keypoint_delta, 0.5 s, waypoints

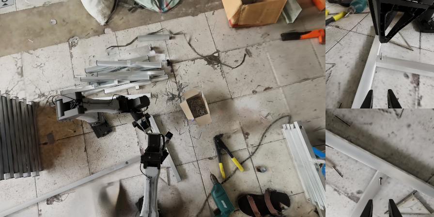R -13 1055 -9, 14 98 16, 79 -1 -61, 23. L -70 1074 82, 50 44 -74, -83 0 -56, 21. Camera 1169, 0 98 19, 100 0 0

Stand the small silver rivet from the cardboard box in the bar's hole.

R500497498496499504503499498 L497500499494497495502498499
